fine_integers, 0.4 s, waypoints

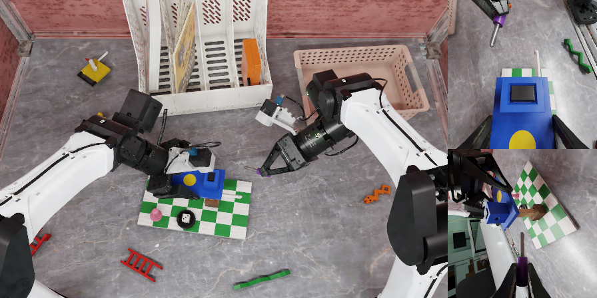R 290 -84 147, -33 74 -58, 43 -43 -79, 12. L 275 60 121, -10 -70 -71, -99 13 2, 64. Camera 12 -6 847, 42 1 -91, 2 -100 -1
28958,-8374,14732,-20845,-6865,1103,1203,27464,6019,12050,16339,-18427,6523,6409

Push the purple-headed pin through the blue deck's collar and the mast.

28965,-8371,14695,-20827,-6866,1193,0,27306,6226,9014,16280,-18649,6591,2324
